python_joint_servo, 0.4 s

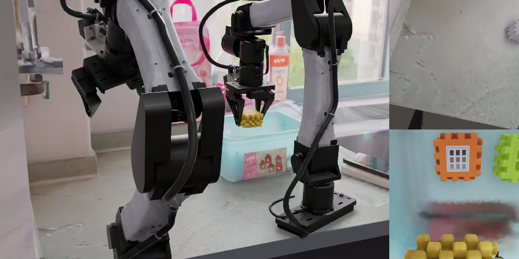R joints -17 90 75 -73 0 1, 265 -313 141, 3 -1 -100, -32 -95 0, 54. L joints -24 44 78 -87 0 -19, 133 172 304, 56 -25 -79, -15 -97 20, 92. Camera -646 738 558, 69 -66 -30, -69 -72 0
right.servo_j([-0.303, 1.568, 1.300, -1.277, 0.006, 0.024])
right.gripper.move(0.054)
left.servo_j([-0.420, 0.765, 1.364, -1.513, 0.003, -0.328])
left.gripper.move(0.092)

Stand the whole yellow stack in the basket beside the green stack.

right.servo_j([-0.300, 1.601, 1.086, -1.077, 0.007, 0.018])
right.gripper.move(0.044)
